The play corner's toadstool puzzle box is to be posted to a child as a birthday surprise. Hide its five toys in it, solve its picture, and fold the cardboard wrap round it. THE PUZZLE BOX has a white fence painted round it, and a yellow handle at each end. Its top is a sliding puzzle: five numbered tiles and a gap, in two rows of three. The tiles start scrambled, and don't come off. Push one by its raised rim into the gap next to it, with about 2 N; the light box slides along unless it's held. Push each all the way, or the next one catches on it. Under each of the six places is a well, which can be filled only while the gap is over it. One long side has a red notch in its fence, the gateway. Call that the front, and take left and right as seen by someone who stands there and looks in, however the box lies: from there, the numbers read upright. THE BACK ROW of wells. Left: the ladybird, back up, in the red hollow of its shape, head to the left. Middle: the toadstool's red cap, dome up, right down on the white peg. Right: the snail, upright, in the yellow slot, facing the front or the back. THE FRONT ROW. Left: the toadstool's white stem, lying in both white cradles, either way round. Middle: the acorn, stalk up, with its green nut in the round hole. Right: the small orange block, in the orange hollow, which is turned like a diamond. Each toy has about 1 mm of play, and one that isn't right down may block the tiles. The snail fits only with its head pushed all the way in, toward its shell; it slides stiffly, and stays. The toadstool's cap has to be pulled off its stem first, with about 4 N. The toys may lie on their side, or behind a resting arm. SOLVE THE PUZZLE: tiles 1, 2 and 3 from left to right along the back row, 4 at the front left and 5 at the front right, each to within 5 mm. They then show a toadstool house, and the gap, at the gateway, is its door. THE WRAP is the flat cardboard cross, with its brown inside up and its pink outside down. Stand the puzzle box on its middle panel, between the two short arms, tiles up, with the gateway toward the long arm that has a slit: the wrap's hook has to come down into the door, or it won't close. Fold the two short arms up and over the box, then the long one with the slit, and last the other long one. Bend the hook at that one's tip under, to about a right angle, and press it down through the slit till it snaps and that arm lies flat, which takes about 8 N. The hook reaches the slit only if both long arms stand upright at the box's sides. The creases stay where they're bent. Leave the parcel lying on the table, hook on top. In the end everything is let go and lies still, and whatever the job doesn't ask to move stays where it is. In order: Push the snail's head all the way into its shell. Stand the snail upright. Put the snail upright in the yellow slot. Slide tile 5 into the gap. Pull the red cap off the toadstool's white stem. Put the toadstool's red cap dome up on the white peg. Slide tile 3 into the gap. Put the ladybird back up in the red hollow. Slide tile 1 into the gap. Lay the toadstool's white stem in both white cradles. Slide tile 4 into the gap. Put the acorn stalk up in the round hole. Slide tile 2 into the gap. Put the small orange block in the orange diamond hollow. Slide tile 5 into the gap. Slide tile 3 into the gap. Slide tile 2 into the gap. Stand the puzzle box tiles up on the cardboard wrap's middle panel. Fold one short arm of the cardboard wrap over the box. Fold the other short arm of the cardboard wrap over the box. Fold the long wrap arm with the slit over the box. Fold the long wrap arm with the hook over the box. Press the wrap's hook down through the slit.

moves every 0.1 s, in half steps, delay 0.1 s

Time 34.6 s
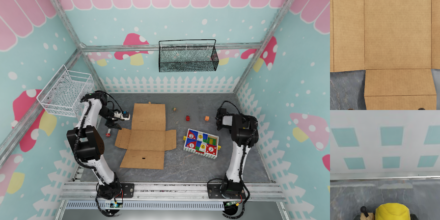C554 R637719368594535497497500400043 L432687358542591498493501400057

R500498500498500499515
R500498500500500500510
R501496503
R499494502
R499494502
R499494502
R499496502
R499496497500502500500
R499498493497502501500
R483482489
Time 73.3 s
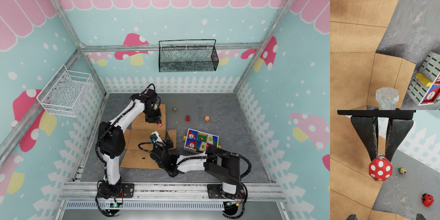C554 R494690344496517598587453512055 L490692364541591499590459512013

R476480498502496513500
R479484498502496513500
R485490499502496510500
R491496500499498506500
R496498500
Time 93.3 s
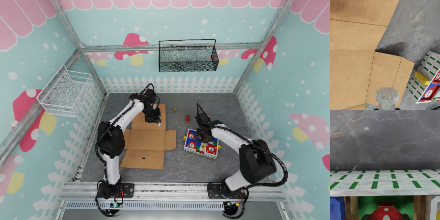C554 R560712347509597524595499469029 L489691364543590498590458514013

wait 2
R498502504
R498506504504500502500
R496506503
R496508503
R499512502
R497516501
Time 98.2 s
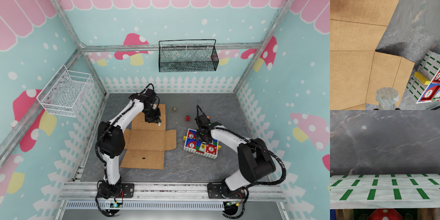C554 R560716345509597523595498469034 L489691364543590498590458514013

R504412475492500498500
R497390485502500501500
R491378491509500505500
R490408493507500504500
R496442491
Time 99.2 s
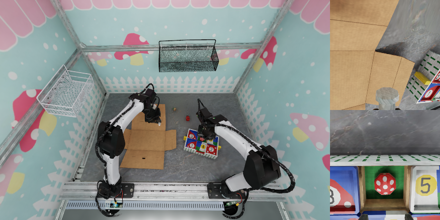C554 R560700344509597521595497470034 L489691364543590498590458514013

R498478499505502503500
R498478499505502503500
R498478499505502503500
R498478499505502503500
R498478499505502503500
R498478499505502503500
R498478499505500503500
R497478501505500503500
R497478501505500503500
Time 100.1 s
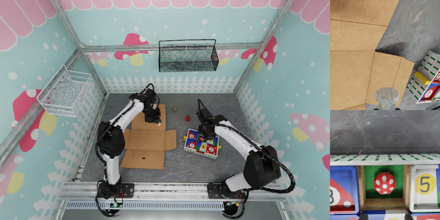C554 R560700343509597520595497469034 L489691364543590498590458514013

R497478501
R497478501505500503500
R497478501505500503500
R496478503505500503500
R496478503505500503500
R496480503505500503500
R496484503
R496484503
R496484503
R473494517503502504495
R449504532501502507495
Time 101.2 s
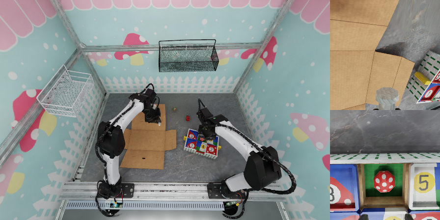C554 R559699343509597521595498469032 L489691364543590498590458514013

R428516545497504510490
R438522540495504509490
R453540534497504505490
R464554529500500504490
R478550520499500502491
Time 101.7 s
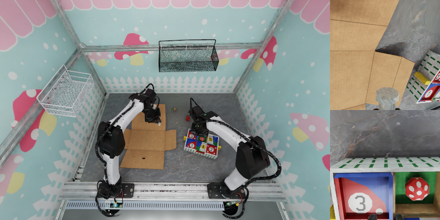C554 R549704349506598518595500469015 L489691364543590498590458514013

R488542510499500502493
R499532497497500501494
R504528488494500499495
R508528486492500498500
R511528483490500497500
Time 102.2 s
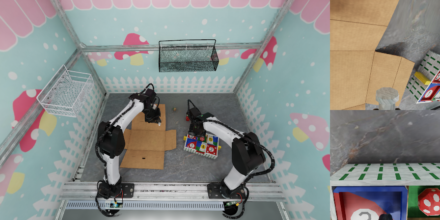C554 R548709350505598517595500469000 L489691364543590498590458514013

R515534476487500495500
R519540469483498493500
R526546460477498488500
R538554450473498483500
R563560436469498481500
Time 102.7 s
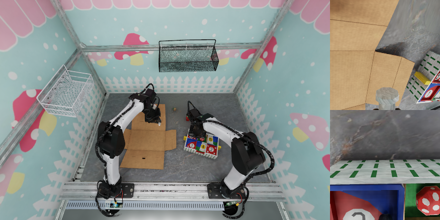C554 R549710348506599515595499469000 L489691364543590498590458514013

R588564425466498479500
R593564420465498477500
R595562419466498479500
R590562421466498482500
R588560420466500482500
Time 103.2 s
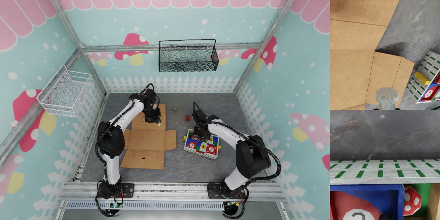C554 R557710345507599515595498469000 L489691364543590498590458514013

R580560423466500482500
R567560425466500482500
R566560424465500481500
R561562424463502480500
R557562424463504480500
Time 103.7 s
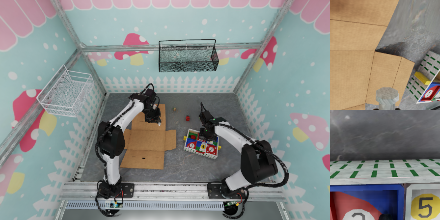C554 R564710343507599514595498468000 L489691364543590498590458514013

R550562427463504480500
R547562430465502481500
R531550451474500489500
R514536474486498497500
R512532477488498498500
R507516490496498500500
R501498507504498500500
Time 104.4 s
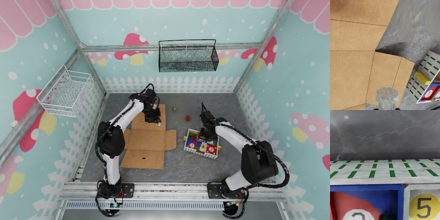C554 R564710343506599514595499468000 L489691364543590498590458514013

R504482500503500499500
R509464496499504497500
R479444500505506496500
R451426508512506495500
R429424514518502496500
R425430512518498496500
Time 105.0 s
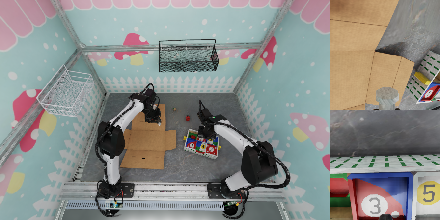C554 R556702344506598518595500470000 L489691364543590498590458514013

R461454509512502495500
R492474507507504495500
R511492501501506494500
R515496501501506494500
R513496505501504494500
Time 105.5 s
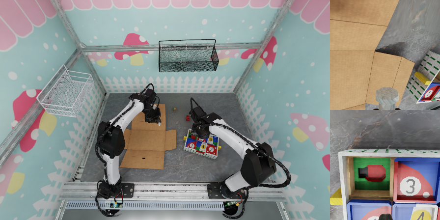C554 R550697345505597522596501471000 L489691364543590498590458514013

R512496507503504495500
R512496507503504495500
R512496507503504495500
R512496507503504495500
R511496506
R511496506
R510496507
R508496506
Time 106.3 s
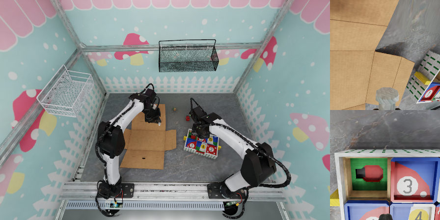C554 R550697345507597523595500470000 L489691364543590498590458514013

R506496506
R506496506
R506496506
R506496506
R506496506
R506496506
R504496505
R504496505
R504496505
R503496506
R504496505
R504498505
R503498504
R503498504
R492502532501490498540
R483506561503480499540
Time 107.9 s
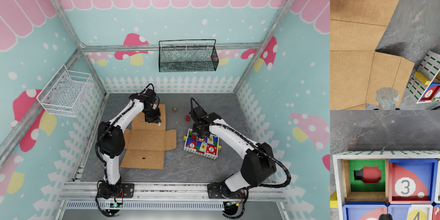C554 R551696345508597523595500470016 L489691364543590498590458514013

R475510584503472499531
R480512564502476501509
R475512564502474501505
R472510569501474503500
R467514587501472503500
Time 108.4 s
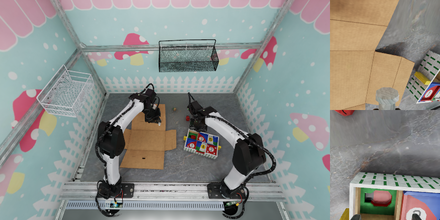C554 R548698359507597524598498481048 L489691364543590498590458514013

R467518591501472503500
R468518585499474502500
R469516574498476504500
R475512559498478504500
R483514541496482503500
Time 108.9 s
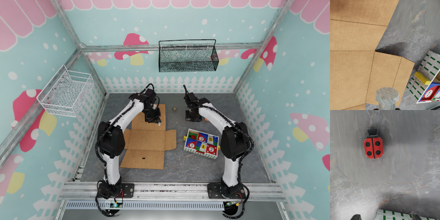C554 R543700376504596526600498492048 L489691364543590498590458514013

R486512531496486503500
R486512526498490504500
R486512522498492504500
R488512518498492504500
R488512518498494504500
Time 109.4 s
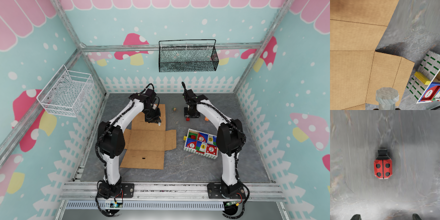C554 R542701382503596527600498496048 L489691364543590498590458514013

R488512518498494504500
R490512519498494504500
R490510515496494503500
R493510510496494503500
R494510503496494503500
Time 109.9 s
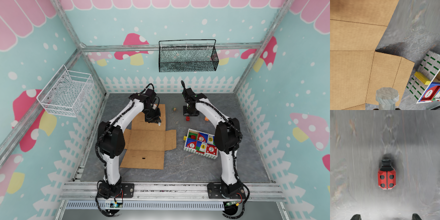C554 R541701386502596528600498497048 L489691364543590498590458514013

R494512499496494503500
R494512499496496503500
R494510499496496503500
R494512499496496503500
R494512499496496503500
R493512501498496504500
R493510501498496504500
R493512501496496503500
R493512501496496503500
R493510501498496504500
R493510501498496504500
R493510501498496504500
R493510501498496504500
R493510501498496504500
R493510501
R495510502
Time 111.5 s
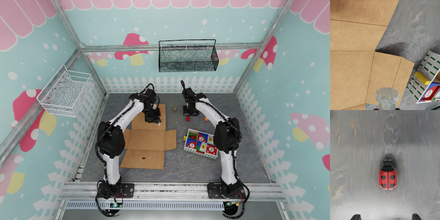C554 R540701385501596527600499499048 L489691364543590498590458514013

R496510503
R499508502
R500506500
hold
hold
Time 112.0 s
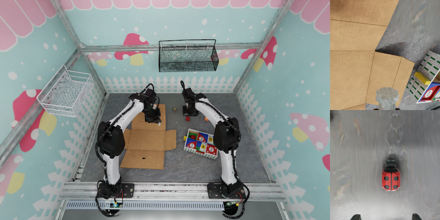C554 R540702386500596527600500500048 L489691364543590498590458514013

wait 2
R505526516502502501500
R507544529504504502500
R509550534
R507552529
R502540522
R499530515502500501500
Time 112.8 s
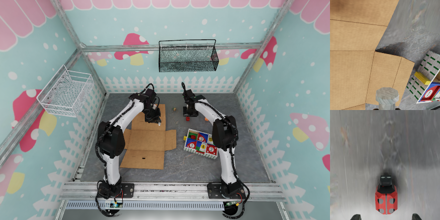C554 R542711390501596527600500497048 L489691364543590498590458514013

R496520512
R498520508
R501518507
R502518505
R501516503
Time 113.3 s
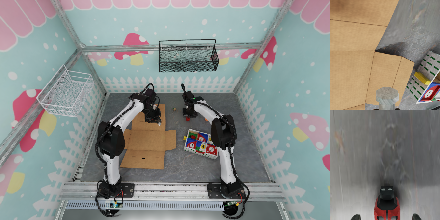C554 R541715391500596528600500497048 L489691364543590498590458514013

R501518503498500499500
R499518502
R500516500
R501512503
R500506500
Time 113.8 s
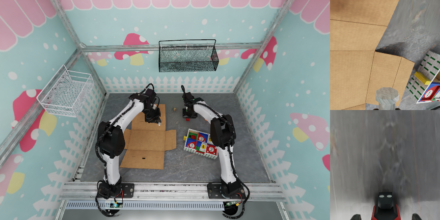C554 R541718392501596527600500497048 L489691364543590498590458514013

R500504500
R501504498
hold
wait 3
R501502498498500499495
R500500500498500499495
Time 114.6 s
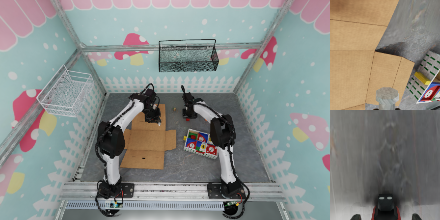C554 R542718392501596527600500497046 L489691364543590498590458514013

R500500500498500499490
R500500500498500499490
R500496500500500500490
R500496500500500500490
R500494500500500500490
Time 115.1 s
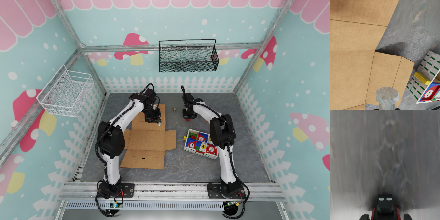C554 R542719391501596527600500497028 L489691364543590498590458514013

R500494500500500500490
R500494500500500500490
R500494500500502500495
R499494502500500500495
R499494502500500500495
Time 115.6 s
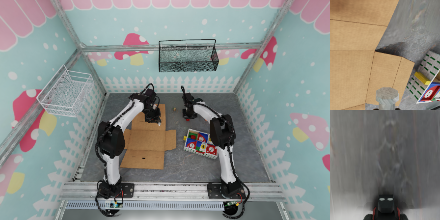C554 R542719391501596527600500497026 L489691364543590498590458514013

R499494502500500500505
R499494502
R499494502
R501494503
R499496502
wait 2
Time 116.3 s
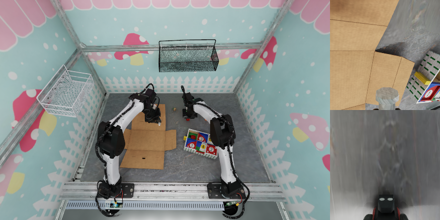C554 R542719391501596526600500497026 L489691364543590498590458514013

hold
R504466484495492497500
R508434468489482494500
R505392453493454492500
R500360441499430493500
R499378422505406491500
R496402414510390494500
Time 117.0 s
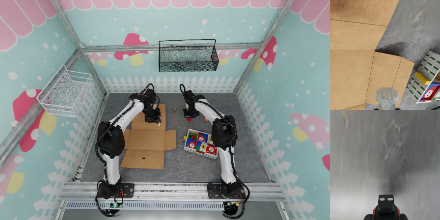C554 R542706385499598522597496524026 L489691364543590498590458514013

R500450394505382491500
R500482389503378490500
R497494394505380491500
R497488399509382496500
R497494408512406499500
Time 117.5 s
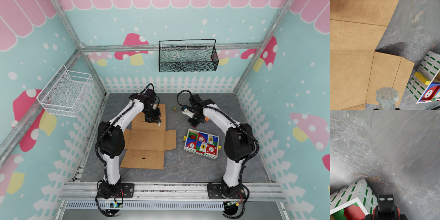C554 R546702363491599514559493580026 L489691364543590498590458514013

R499506409508428502500
R494508438507456504500
R489502469507474504500
R487492495508486506500
R488488498506492506500
